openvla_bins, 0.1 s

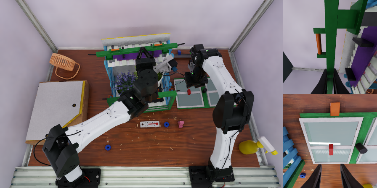R 264 -40 885, 1 45 89, 100 -4 1, 38. L 6 -162 636, -12 -91 39, 2 39 92, 12. Camera 875, -1 -42 -91

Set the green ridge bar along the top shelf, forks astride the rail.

128 128 128 128 128 128 105 128 128 130 128 128 127 0
